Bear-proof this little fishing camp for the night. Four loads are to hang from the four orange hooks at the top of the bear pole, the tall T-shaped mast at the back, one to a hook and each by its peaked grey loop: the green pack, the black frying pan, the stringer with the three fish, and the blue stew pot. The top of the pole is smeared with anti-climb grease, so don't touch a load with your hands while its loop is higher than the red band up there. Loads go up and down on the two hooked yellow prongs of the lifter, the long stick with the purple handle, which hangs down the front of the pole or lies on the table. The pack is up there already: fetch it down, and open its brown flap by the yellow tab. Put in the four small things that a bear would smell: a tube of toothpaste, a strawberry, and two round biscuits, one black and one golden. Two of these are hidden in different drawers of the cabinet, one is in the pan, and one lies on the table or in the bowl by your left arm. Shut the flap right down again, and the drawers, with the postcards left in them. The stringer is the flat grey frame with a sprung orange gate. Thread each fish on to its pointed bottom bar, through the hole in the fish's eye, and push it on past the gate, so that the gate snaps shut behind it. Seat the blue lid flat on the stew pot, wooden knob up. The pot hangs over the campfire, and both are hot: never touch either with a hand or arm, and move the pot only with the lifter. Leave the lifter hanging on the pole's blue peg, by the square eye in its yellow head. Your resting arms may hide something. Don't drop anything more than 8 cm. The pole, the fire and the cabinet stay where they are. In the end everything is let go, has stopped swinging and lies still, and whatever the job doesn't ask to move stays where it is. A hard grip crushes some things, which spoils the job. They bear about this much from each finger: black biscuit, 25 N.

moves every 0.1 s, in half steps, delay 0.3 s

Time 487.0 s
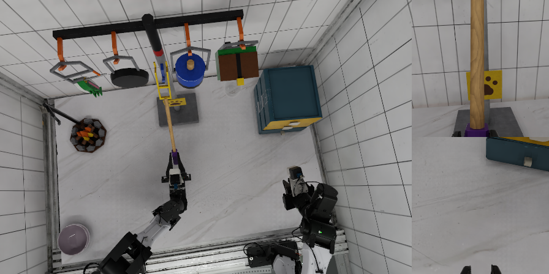C579 R572746258480578559595501531017 L473743284490486599599505510020

L500512520498496501490
L501512517
L502512519
L500514520498496501490
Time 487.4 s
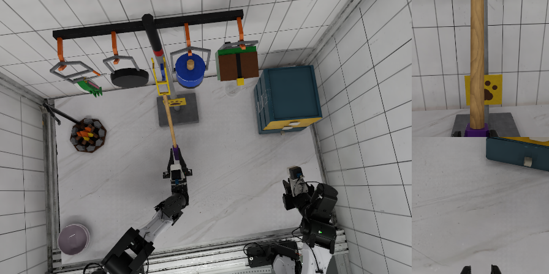C579 R572746258480578559595501531017 L474743288489484598599504512020

L500514520
L499514513
L499512507
L497510503
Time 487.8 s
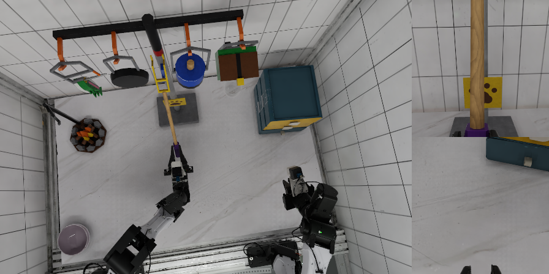C579 R572746258480578559595501531017 L475743290488483598599502513020

L497510503
L499510503
L497510503
L497510503
L499510503
L498506501
hold
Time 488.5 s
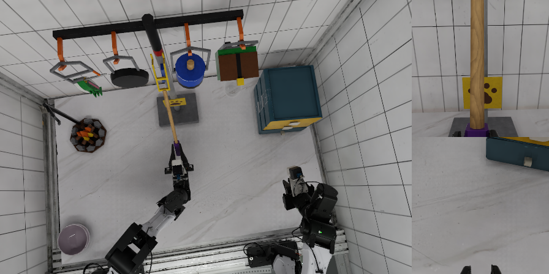C579 R572746258480578559595501531017 L475744291487484598599502513020

hold
hold
hold
hold
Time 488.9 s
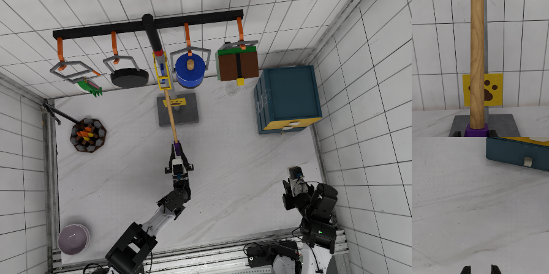C579 R572746258480578559595501531017 L475745292487485598599504514020

L499502503
L499506507
L498510510500498500490
L496514511
L494514507499498503490
L493514505
L497506503
L498504501
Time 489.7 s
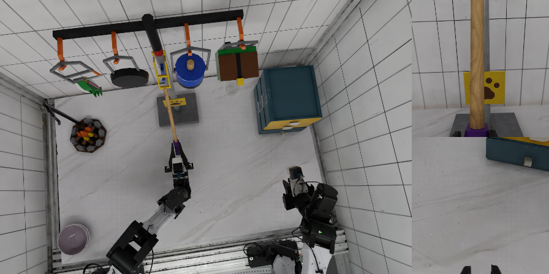C579 R572746258480578559595501531017 L474747293486486598599504515020

hold
hold
hold
L498514525495500498509
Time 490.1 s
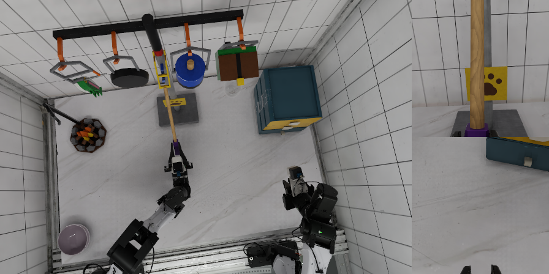C579 R572746258480578559595501531017 L473749293486486598599505515020

L493532549489500496500
L494532546488500498500
L491542556484502498500
L493546564481502497500
L494540553483500496500
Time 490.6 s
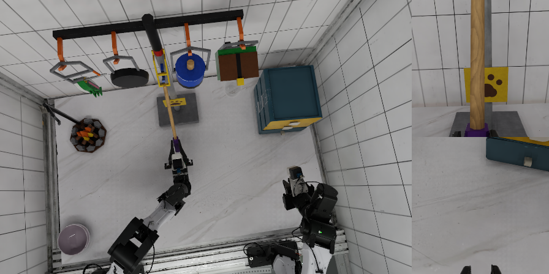C579 R572746258480578559595501531017 L473750297485487598599504516020

L496542561481502497500
L500542565479502496500
L500538555481500497500
L496540556478500499500
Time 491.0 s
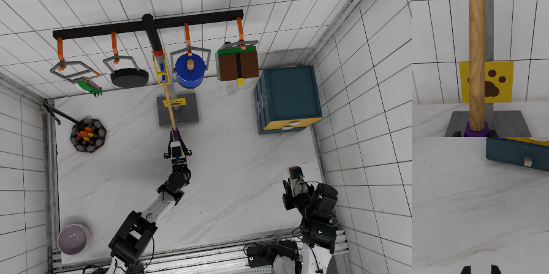C579 R572746258480578559595501531017 L472753306485493599599504515020

L498540551478502499500
L501540554478504499500
L501540537481504502500
L502540530481504502500
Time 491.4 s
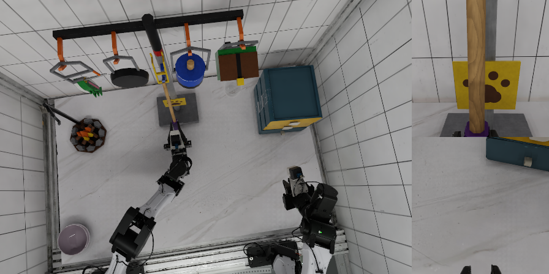C579 R572746258480578559595501531017 L472755315484499599599502516020

L503540527483504501500
L503538527484504503500
L499536524484502503500
L500536520485502504500
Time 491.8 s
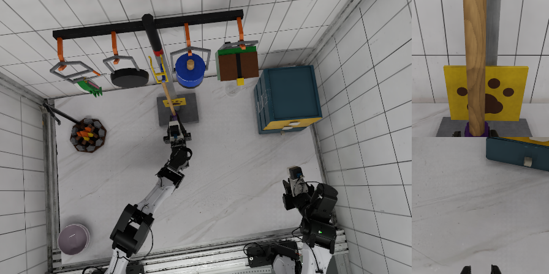C579 R572746258480578559595501531017 L471756322484503599599501516020

L502536519484502503500
L502536519485504504500
L502536519485504504500
L501536513486504504500
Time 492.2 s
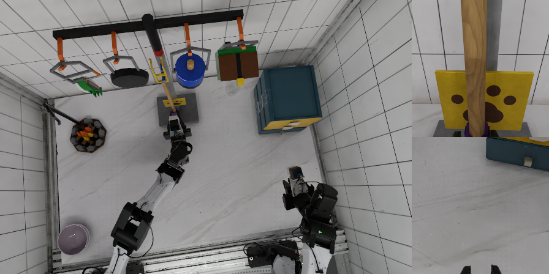C579 R572746258480578559595501531017 L471757326484506598599500516020

L503536507486502504500
L503536503488502503500
L503534501489502505500
L502534499489502505500
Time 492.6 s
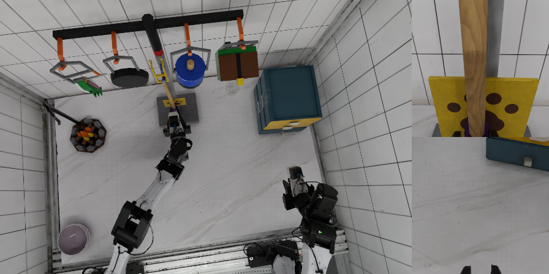C579 R572746258480578559595501531017 L471757328484508598599500516020

L502530499491502504500
L502530499491502504500
L502528499491502504500
L502528499491502504500
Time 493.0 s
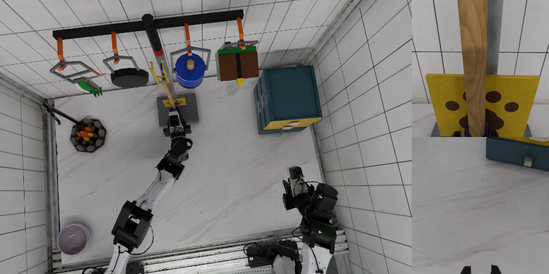C579 R572746258480578559595501531017 L471758328484509598599500516020

L499528498492502506500
L499528498493502505500
L498526496493500505500
L498526496493500503500
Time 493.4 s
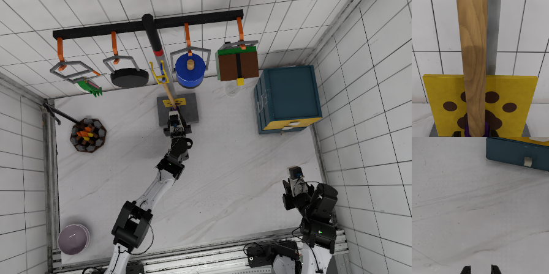C579 R572746258480578559595501531017 L471758329485510598599500515020

L498526496493500503500
L498526496493500505500
L498526496493500503500
L498526496493500503500
L498524496493500503500
L498524496494500502500
L499520498494500502500
L499522498494500502500
L499520498494500502500
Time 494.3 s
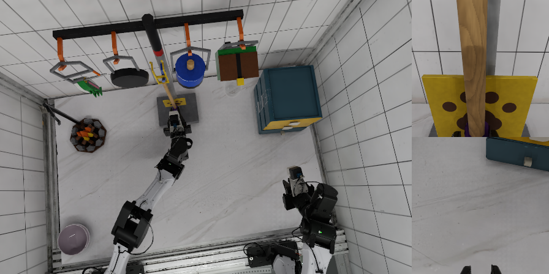C579 R572746258480578559595501531017 L471758329485510598599500515020

L499520498494500502500
L499520498494500502500
L499520498494500502500
L499520498494500502500
L499520498494500502500
L499520498494500502500
L499520498494500502500
L499520498494500502525
L499520498494500502525
L501492502504500498515
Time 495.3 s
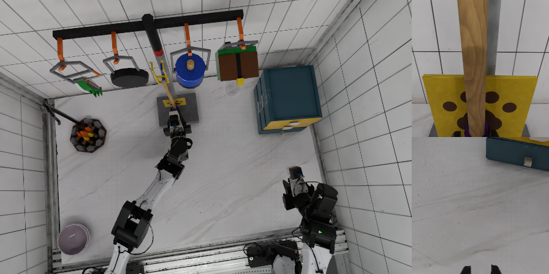C579 R572746258480578559595501531017 L471758329485509598599500515020

L505410511523498488500
L507360521538498482500
L507358521538498482500
L510360489536498482512
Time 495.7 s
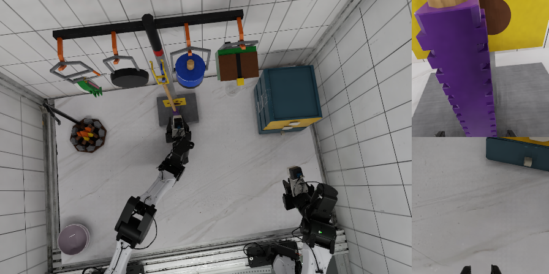C579 R572746258480578559595501531017 L470779325485528595598513512044

L513380455529498486512
L510422452520498491507
L514468442511498495512
L520500439506500498512
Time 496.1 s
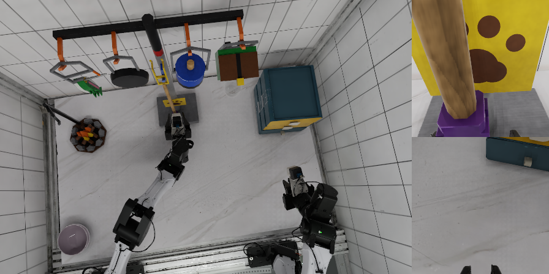C579 R572746258480578559595501531017 L471767326486519597599507513052

L514512435500498500507
L511498454
L510482463508498494512
L507478466508498494512
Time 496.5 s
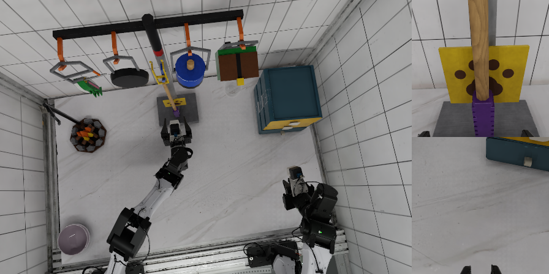C579 R572746258480578559595501531017 L471760318486515598599505514067

L507488465507498495507
L509492466505498496500
L510494467505498496500
L509496470
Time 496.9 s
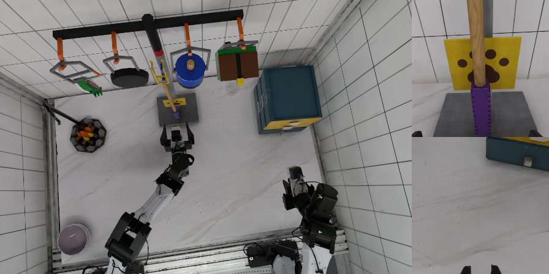C579 R572746258480578559595501531017 L472759313485515598599505514078

L507496471
L507496471
L507496475
L505496482
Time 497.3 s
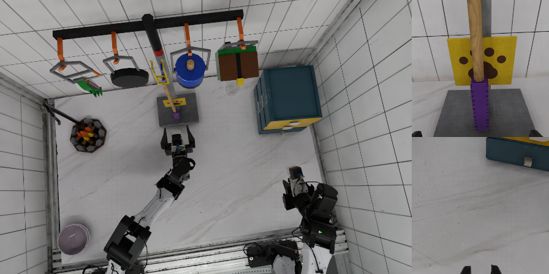C579 R572746258480578559595501531017 L473758310485515598599505514079

L505498487
L503500488
L505502487
L505502487
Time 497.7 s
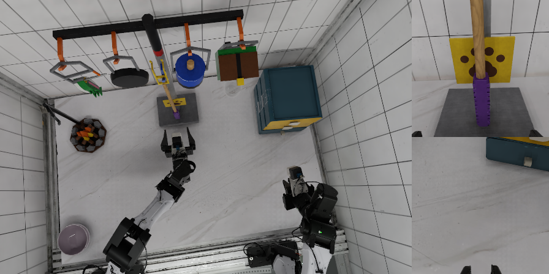C579 R572746258480578559595501531017 L473757308485514598599504515079

L504500489
L504498494
L501496497
hold
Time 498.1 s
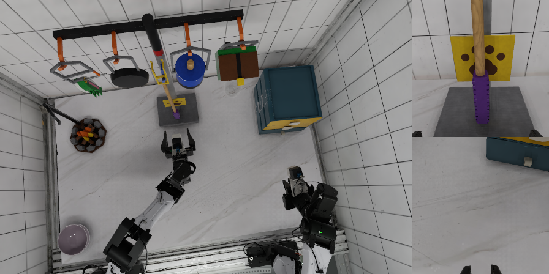C579 R572746258480578559595501531017 L473758307485514598599504515079

hold
hold
hold
L500504500
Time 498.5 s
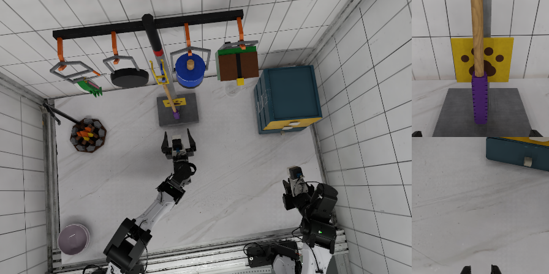C579 R572746258480578559595501531017 L474757306485513598599502515079

hold
hold
hold
hold
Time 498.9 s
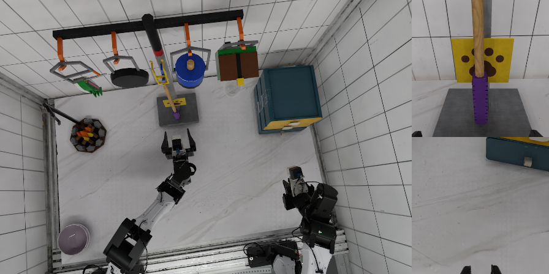C579 R572746258480578559595501531017 L474757306485513598599502515079

hold
hold
hold
hold
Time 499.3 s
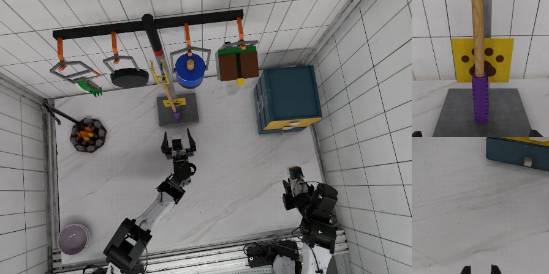C579 R572746258480578559595501531017 L474757306485513598599502515079

hold
hold
hold
hold
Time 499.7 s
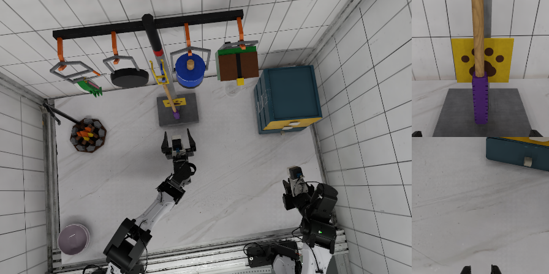C579 R572746258480578559595501531017 L474757306485513598599502515079

done
